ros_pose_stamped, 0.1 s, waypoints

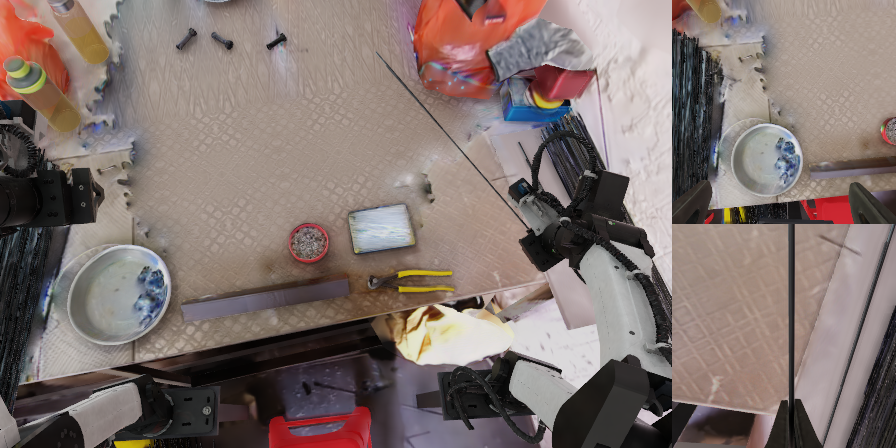R 256 -391 92, 38 -7 -92, 46 -85 25, 4. L 277 347 310, 49 1 -87, 0 -100 0, 94. Camera -13 -10 851, 39 -2 -92, -6 -100 0
right_pose: {position: {x: 0.2557, y: -0.3914, z: 0.0917}, orientation: {x: 0.947, y: 0.257, z: 0.175, w: 0.086}}
right_gripper: {position: 0.0042}
left_pose: {position: {x: 0.2765, y: 0.3468, z: 0.3095}, orientation: {x: -0.967, y: -0.002, z: -0.255, w: 0.003}}
left_gripper: {position: 0.0940}

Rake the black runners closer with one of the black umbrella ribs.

right_pose: {position: {x: 0.3231, y: -0.3661, z: 0.1078}, orientation: {x: 0.925, y: 0.215, z: 0.235, w: 0.207}}
right_gripper: {position: 0.0000}
left_pose: {position: {x: 0.2765, y: 0.3467, z: 0.3095}, orientation: {x: -0.967, y: -0.001, z: -0.255, w: 0.003}}
